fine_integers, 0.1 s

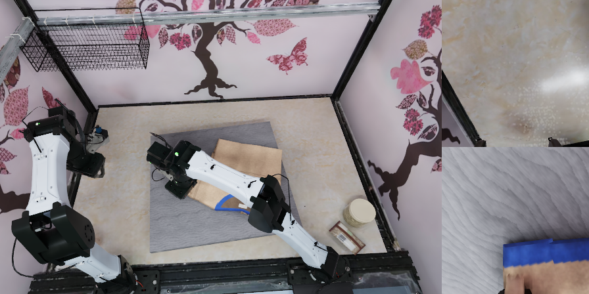R 260 114 121, 7 9 -99, 79 -62 0, 12. L 302 385 206, 8 2 -100, -35 -94 -4, 44. Camera -97 3 922, 54 -2 -84, -6 -100 -1
25999,11423,12090,-27737,-13534,-1570,1160,30181,38486,20599,-30595,5487,-1133,4440

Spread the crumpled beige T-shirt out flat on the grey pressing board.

26320,9866,15254,-26748,-13730,-2221,0,30181,38487,20580,-30595,5486,-1129,4486
